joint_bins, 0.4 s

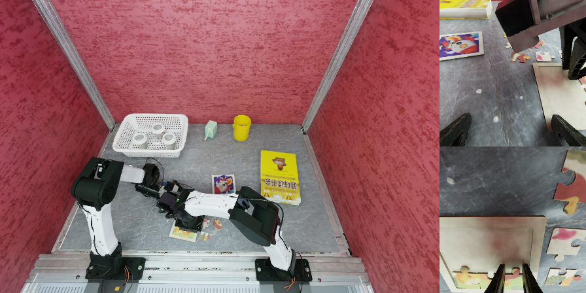R joints 67 116 82 -55 0 78, 145 42 16, 0 1 -100, -18 -98 -1, 18. L joints -10 117 54 -31 67 95, 258 104 15, -19 -90 -40, -98 21 1, 93. Camera -118 -66 866, 63 0 -78, 1 -100 1

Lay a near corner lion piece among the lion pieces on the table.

129 129 129 127 129 128 33 128 128 128 128 128 128 254
